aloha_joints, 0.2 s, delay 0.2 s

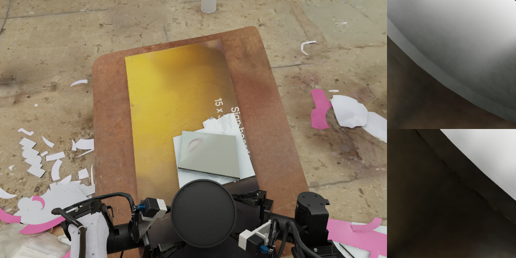R joints 0 62 16 15 -62 -77, 240 -41 316, 40 89 -23, 67 -10 74, 92. L joints 21 88 47 -75 70 104, 222 108 322, 21 -92 -32, -93 -29 22, 92. Camera 21 76 1038, 56 -4 -83, -8 -100 0
[0.372, 1.531, 0.814, -1.309, 1.219, 1.811, 1.00, -0.003, 1.081, 0.280, 0.259, -1.087, -1.340, 1.00]

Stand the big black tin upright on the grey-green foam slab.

[0.248, 1.413, 0.897, -1.228, 1.324, 1.495, 1.00, 0.044, 1.153, 0.419, 0.269, -1.221, -1.353, 1.00]
